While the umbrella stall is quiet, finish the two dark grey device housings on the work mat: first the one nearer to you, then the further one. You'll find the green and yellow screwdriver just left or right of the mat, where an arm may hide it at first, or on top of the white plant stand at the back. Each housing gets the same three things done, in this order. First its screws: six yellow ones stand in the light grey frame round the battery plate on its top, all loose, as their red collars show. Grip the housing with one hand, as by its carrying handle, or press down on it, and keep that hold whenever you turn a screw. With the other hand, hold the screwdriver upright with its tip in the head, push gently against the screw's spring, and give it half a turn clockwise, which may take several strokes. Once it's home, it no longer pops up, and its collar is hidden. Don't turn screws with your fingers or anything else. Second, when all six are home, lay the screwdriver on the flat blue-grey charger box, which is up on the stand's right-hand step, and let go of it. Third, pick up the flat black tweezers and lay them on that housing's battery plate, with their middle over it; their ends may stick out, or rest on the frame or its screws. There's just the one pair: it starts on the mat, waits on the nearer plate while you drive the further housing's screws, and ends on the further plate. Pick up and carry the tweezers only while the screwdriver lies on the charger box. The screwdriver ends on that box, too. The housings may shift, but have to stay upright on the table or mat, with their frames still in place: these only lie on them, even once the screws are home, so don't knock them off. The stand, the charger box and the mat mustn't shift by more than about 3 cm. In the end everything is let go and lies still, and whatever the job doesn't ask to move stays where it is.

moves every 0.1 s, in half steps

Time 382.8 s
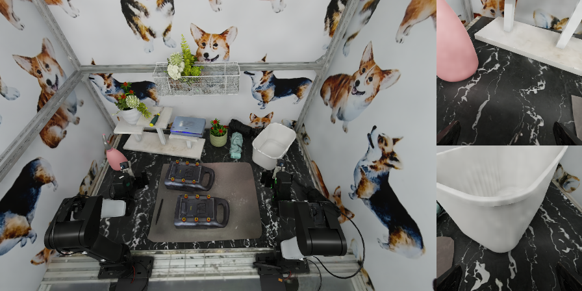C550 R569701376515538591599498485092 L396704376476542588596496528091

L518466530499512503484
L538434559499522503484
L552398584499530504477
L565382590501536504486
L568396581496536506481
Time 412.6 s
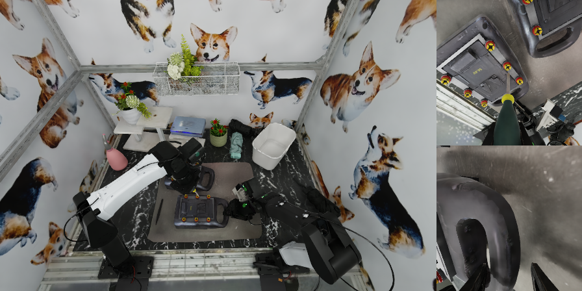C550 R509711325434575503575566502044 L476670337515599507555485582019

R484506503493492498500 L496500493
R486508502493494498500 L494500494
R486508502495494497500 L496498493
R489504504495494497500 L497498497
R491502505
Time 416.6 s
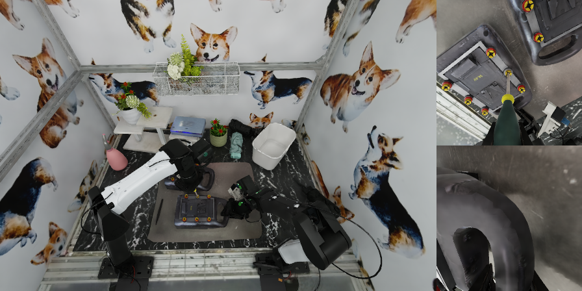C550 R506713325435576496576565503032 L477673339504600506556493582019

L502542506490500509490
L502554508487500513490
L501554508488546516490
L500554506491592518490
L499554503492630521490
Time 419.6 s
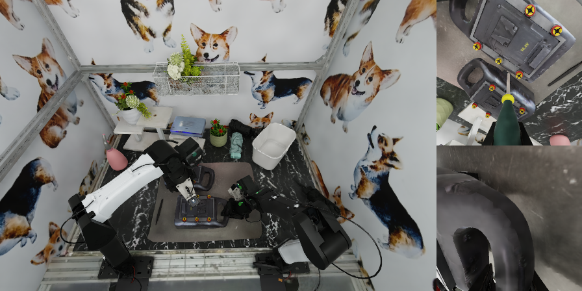C550 R506713325435576496576565503032 L468667339508598518416516448019

L482500491491498492490
L484502490491498492490
L482504489491498492490
L480502490491498492490
L486498490493498492490
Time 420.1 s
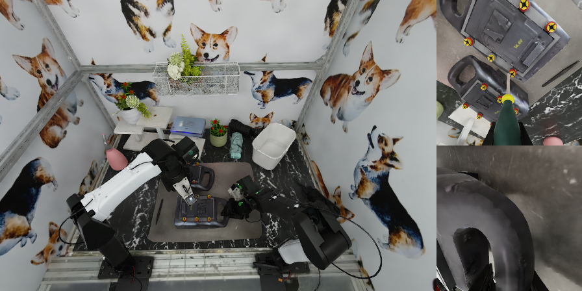C550 R506713325435576496576565503032 L465669340506599515418514444019

L494494487493456485490
L498494486489412480490
L499494485488374475490
L500494487487354473490
L500494487486344471490
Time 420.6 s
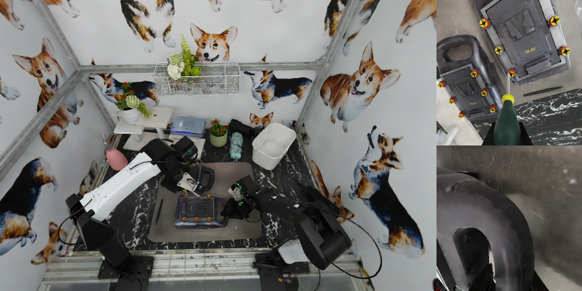C550 R506713325435576496576565503032 L464669340505599516462516409019

L500494487486338471490
L500494487486336471490
L501494489486334471490
L501494489488334470490
L501494491488334470490
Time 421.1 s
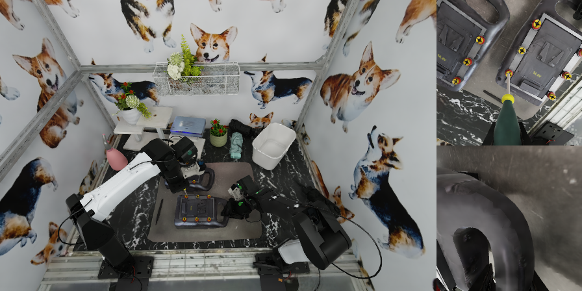C550 R506713325435576496576565503032 L463669339502599514556511418019

L501494491488334470490
L502492493489334472490
L502494493489334472490
L502492493489334472490
L501492496489332472490
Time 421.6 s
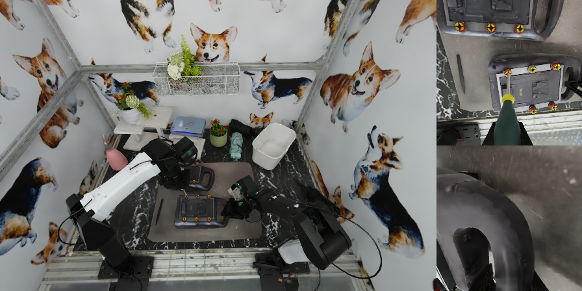C550 R506713325435576496576565503032 L463669338501599511600499502019

L503492495489332472490
L503492497489332472490
L503492497489334472490
L503492497493380477490
L503492497495424485490
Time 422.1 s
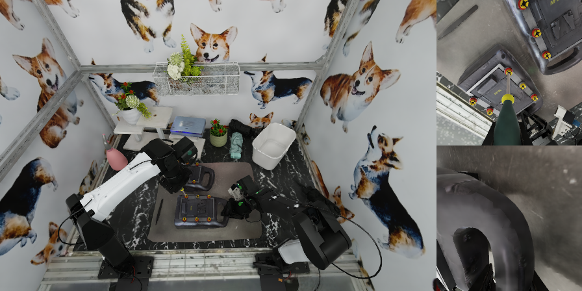C550 R506713325435576496576565503032 L464669338503600508560492579019

L504492499498460488490
L504492499499480492490
L504492499499490492490
L504492499500494494490
L502492499500498494490
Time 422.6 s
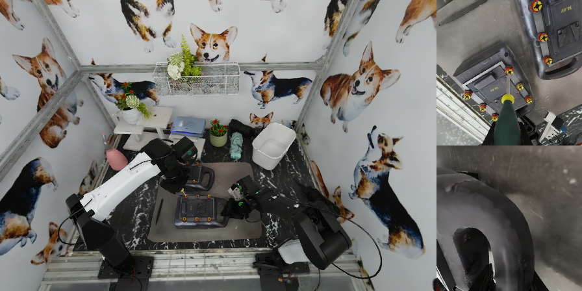C550 R506713325435576496576565503032 L464669337504600507549492587019

L500492500
L500492500
L498494501
L498496501
hold
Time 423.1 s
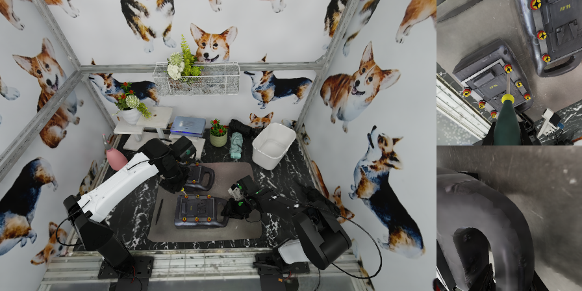C550 R506713325435576496576565503032 L465668337506600508548490587019

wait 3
L499508503499500503490
L499514504497500505490
L500522506496500506490
L500528506492500509490
L501534508490500509490
L501538508489500512490
L502538506489500512490
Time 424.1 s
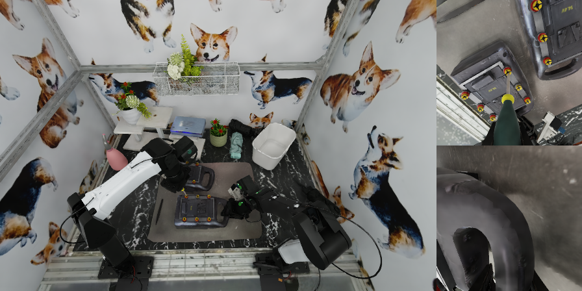C550 R506713325435576496576565503032 L465670338504600506548493587019

L502538506490500509490
L502542508489500512490
L503550510485500513490
L502548508488546516490
L502548506489592518490
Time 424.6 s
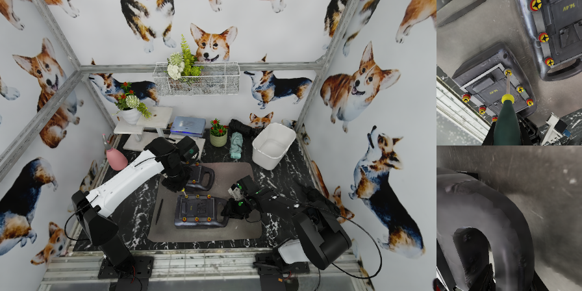C550 R506713325435576496576565503032 L465671339502600504556495583019

L499548504490630520490
L499548504488648523490
L502548506491658524490
L502548506491664524490
L502548506491668524490
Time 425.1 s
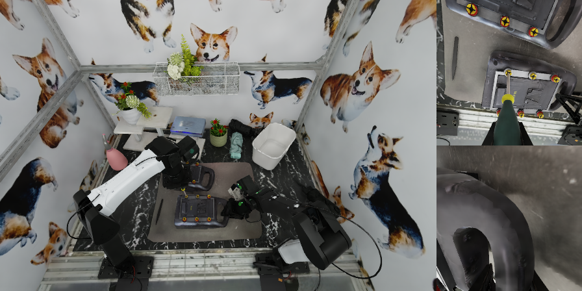C550 R506713325435576496576565503032 L464671339499600505599500510019

L504546505491670524490
L504546507491670524490
L502546508493670523490
L504548507493670523490
L506548504493670523490
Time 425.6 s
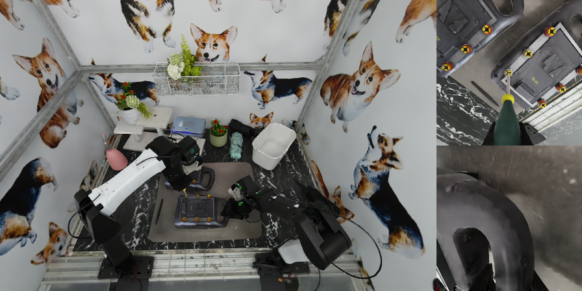C550 R506713325435576496576565503032 L463671339498600508563508423019

L506548504493670523490
L506548504493672523490
L505548503493672523490
L507548502493672523490
L507548502493670523490
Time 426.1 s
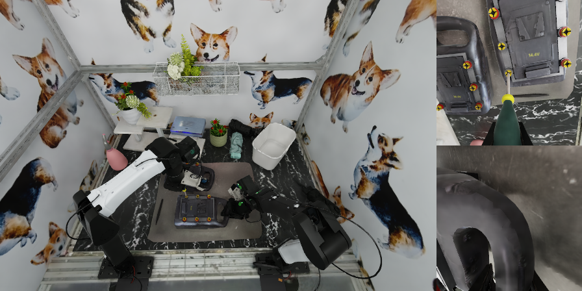C550 R506713325435576496576565503032 L464671340501599512468511406019

L506548500491670524490
L502516493502626514490
L497482484511582503490
L496468480513544496490
L498458482514524491490
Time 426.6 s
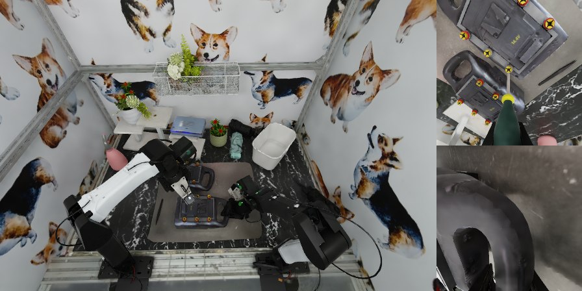C550 R506713325435576496576565503032 L463668339506598517420515442019

L502474455506514492490
L504494429498510494490
L504510423492508496490
L503514423490504495490
L505512431488498495490
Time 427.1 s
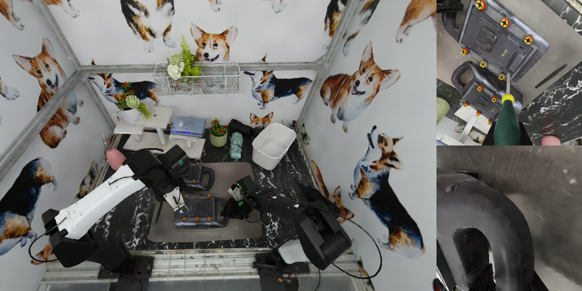C550 R506713325435576496576565503032 L462664328511598519417520449019

L506514435488498495490
L508512441488498495490
L504514454488496495490
L504514461489494497490
L505518465487494500490
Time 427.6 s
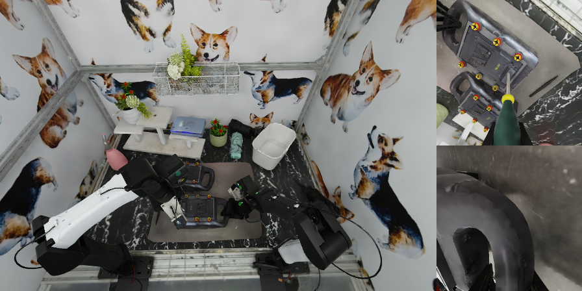C550 R506713325435576496576565503032 L462665320514598516417521448019

L508520466488494502490
L507520468488494502490
L505520469488494502490
L505520469488494502490
L505516469488494502490
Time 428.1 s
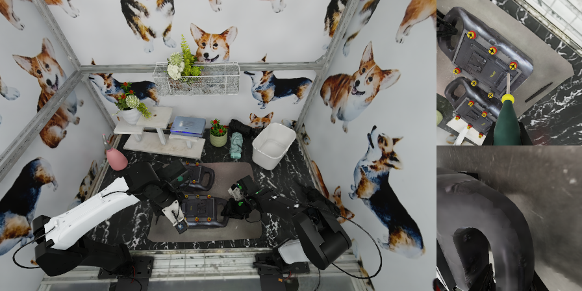C550 R506713325435576496576565503032 L463667317513598514418519445019

L505514475484448495490
L502512480480402490490
L501512485477364487490
L503510484474344485490
L504510486474336483490
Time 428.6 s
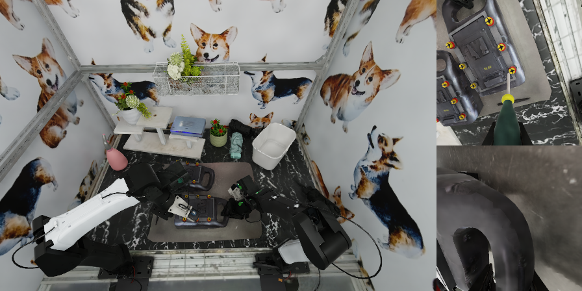C550 R506713325435576496576565503032 L462667316512598514467517407019

L504510486474330483490
L502510487474328483490
L502510487474328483490
L503510489474326485490
L503510489474326485490
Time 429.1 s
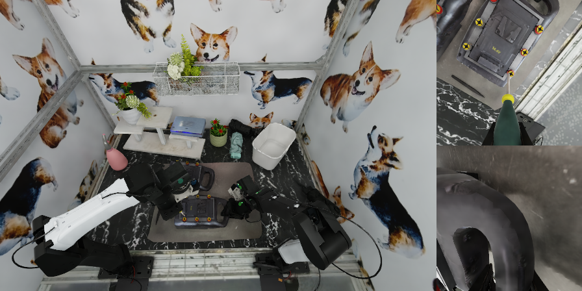C550 R506713325435576496576565503032 L462667315509599513563504423019

L503510491474326485490
L505510490476326485490
L506510492476326485490
L504510492477326487490
L504510494475326487490
